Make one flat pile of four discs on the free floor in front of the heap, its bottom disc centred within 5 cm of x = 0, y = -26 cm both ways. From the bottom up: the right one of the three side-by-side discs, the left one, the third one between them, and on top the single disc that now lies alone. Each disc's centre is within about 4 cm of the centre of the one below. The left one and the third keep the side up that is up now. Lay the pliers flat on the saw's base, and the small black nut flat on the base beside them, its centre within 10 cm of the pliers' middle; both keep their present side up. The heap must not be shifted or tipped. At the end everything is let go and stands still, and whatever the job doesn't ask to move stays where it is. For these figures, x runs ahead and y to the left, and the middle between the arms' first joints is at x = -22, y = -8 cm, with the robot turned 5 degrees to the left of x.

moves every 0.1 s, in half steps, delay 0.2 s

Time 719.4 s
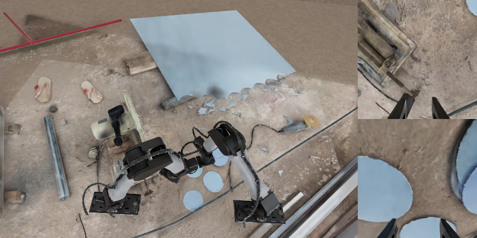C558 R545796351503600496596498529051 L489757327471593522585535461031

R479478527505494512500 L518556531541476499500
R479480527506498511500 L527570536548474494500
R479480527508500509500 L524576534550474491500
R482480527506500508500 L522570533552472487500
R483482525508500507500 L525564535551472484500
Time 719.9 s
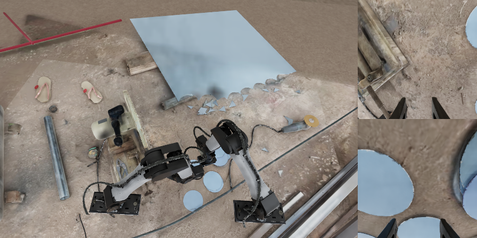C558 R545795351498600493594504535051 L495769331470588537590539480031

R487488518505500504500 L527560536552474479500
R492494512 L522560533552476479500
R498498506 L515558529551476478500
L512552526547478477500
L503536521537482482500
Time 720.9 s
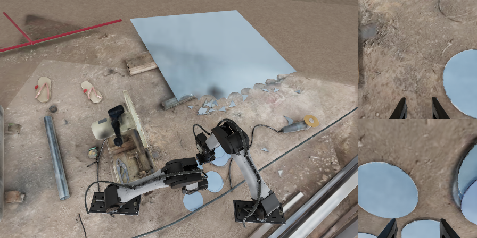C558 R543793354494600497593506535051 L507790338478572566597515517031

L485516505518494497500
L486518507518494497500
L486520507518494497500
L483522504518494497500
L479516503516496500500
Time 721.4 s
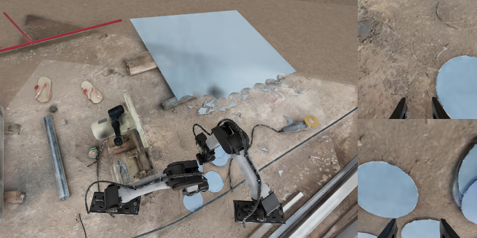C558 R543793354494600496593506535051 L509793339480568571597506522031

L479512503513498503500
L477508502510498506500
L477508502509500508500
L476508500509500508500
L473508500508500509500
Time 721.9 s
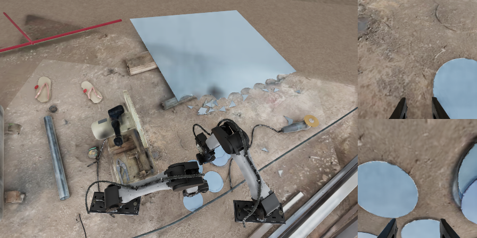C558 R543793354495600496593506535051 L510794340481566573597501524031

L474508499506500508500
L484504500503500505500
L492500501
L496498499
hold
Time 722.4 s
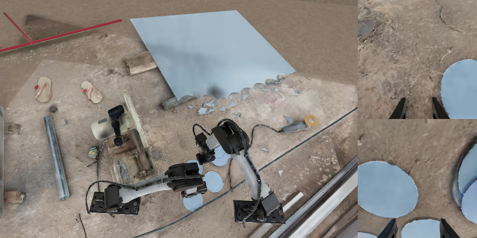C558 R543793354495600496593506535051 L507796340479563575597503525031

hold
hold
hold
R522514517504508495540 L508500497493504508540
R545526531508514491540 L514502493488506516540
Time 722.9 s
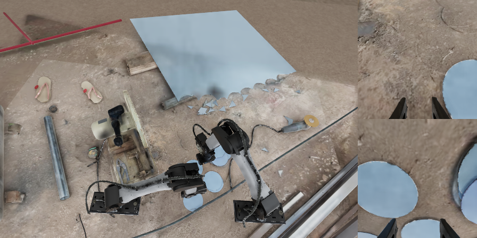C558 R543793354495600496593506535051 L506795340479562575597504524031

R547528531506514490524 L515502492488506516540
R562536530508518485500 L516504485482508521522
R572544521506520481500 L508510475475506526512
R582546521506524478500 L507512471469506529500
R592540522505532483500 L511514470467494519500
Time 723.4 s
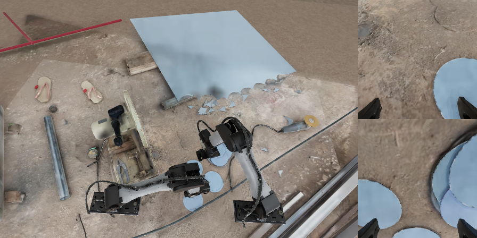C558 R549793362497600502596502528092 L510794340477563574597509522091

R595530525505536488500 L506516466467484511500
R582526516502532491500 L501518466469478505500
R573522484496518502500 L495518466472472499500
R566520454489504512500 L494518471473464495500
R550520440488496514500 L490516475477468496500
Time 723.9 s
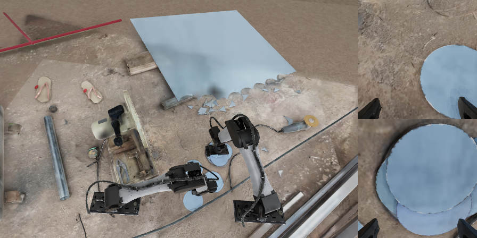C558 R566796370505600506600495508092 L517795337472572564596514525092

R553506448489496512500 L494514479478468494500
R553488472498498509500 L492514485481468494500
R563478483502500507500 L498516490481466491500
R548478491503500505500 L492514491483472495500
R552482492503506503500 L500512500483474495500
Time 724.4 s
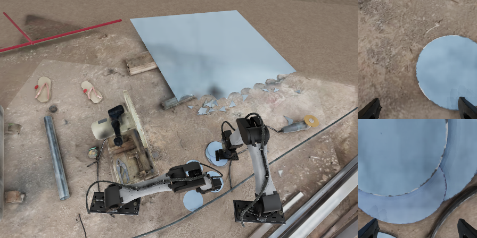C558 R580797360500600498600500502092 L521796334469579552591510540092

R556484485502510501500 L506512508481472494500
R566482476500514500500 L517512517479470490500
R571480477500516500500 L522506533478484494500
R563482483501514498500 L521502540477498502500
R547486488501510498500 L518502537479510506500
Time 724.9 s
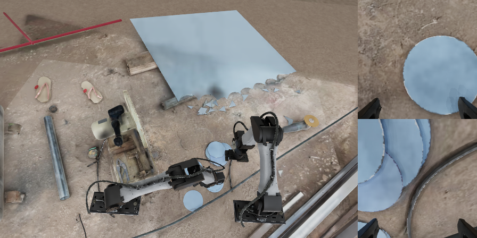C558 R593793357499600498600501492092 L526798338469585543585504553092

R529490491 L507504522479514508500
R512496492 L499502513481520513500
R502498491 L501500508483524514500
R498500490 L504500511485524514500
R498500493 L504498514488522511500
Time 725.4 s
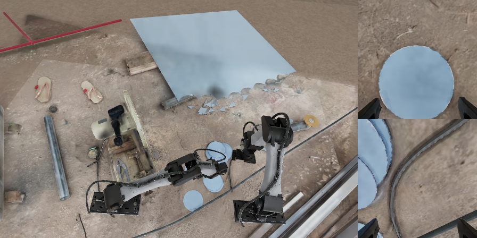C558 R601791356499600499599501484092 L532797346472587539587506549092

R498500493 L499500513489518509500
R498498496 L496498510491518511500
R498498496 L499496513491518511500
L504496514492518509500
L502496515492518509500
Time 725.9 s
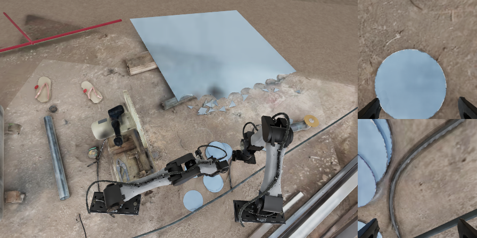C558 R601791355499600498599501485092 L534796348473588540592511538092

L495498512495512509500
L491502508495508509500
L489504506495504506500
L489504504496502505500
L489502504
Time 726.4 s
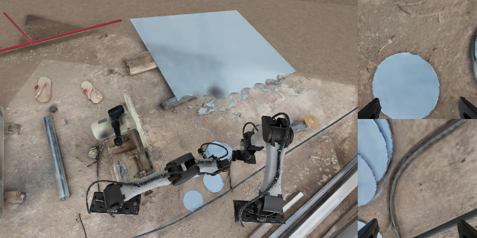C558 R601791355499600498599501486092 L536795349474588540594514530092

L490502505
L489502504
L493502502
L496502499
L498502496
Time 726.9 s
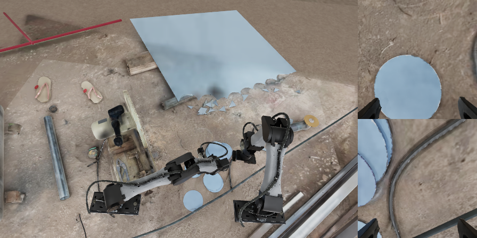C558 R601791355499600498599501486092 L535795350473588540594515530092

L501502496
L501502496
L501502496
L501502496
L503502497
hold
L501502498510508504500
L503500500522514506500
L503514503522512506500
L513522506518510500500
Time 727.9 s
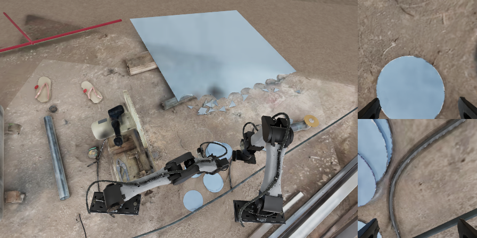C558 R601791355499600498599501486092 L534796350472587540594517529092

L521522513515506495500
L517522517512502495500
L515514516510502495500
L515508516510502495500
L509508511507500498500
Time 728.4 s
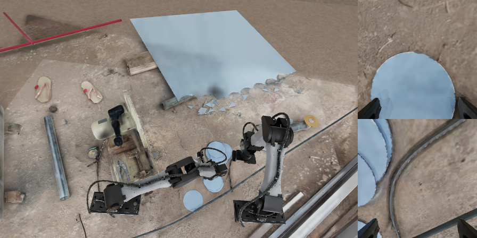C558 R601791355499600498599501486092 L533802349472584546595518525092

L508512509507500498500
L502516504503500500500
L490520496
L478528489496502505500
L465536483492502506500
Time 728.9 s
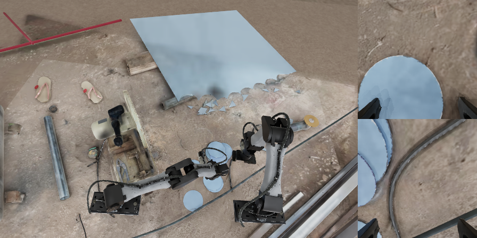C558 R601791355499600498599501486092 L536802350474583549595515526092

L456538480491502508500
L449538477486500509500
L437536474487500512500
L426536472484500515500
L422534471484500515500
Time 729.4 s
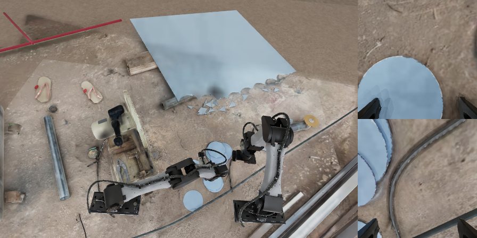C558 R601791355499600498599501486092 L536803350476582552596512525092

L421534468484500515500
L426534470483500514500
L429532472481500515500
L430532471481500515500
L433530473481500518500
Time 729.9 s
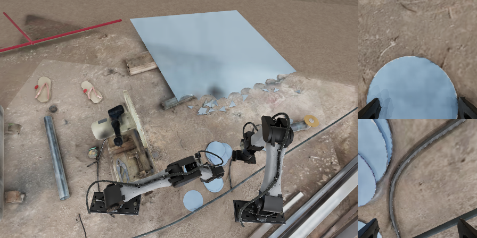C558 R601791355499600498599501486092 L530803349476581553596512525092

L433528473481500518500
L429530472480500520500
L427528471481500518500
L431528472481500518500
L436528473481498518500
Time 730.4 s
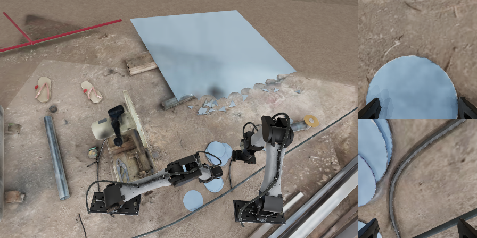C558 R601791355499600498599501486092 L528803348477582553596511525092

L440528474481498518500
L439528476480498520500
L440528474481498518500
L440528474481498518500
L440528474481498518500
L440528474481498518500
L449526479480488517500
L461522484477478514500
L470518489475468513500
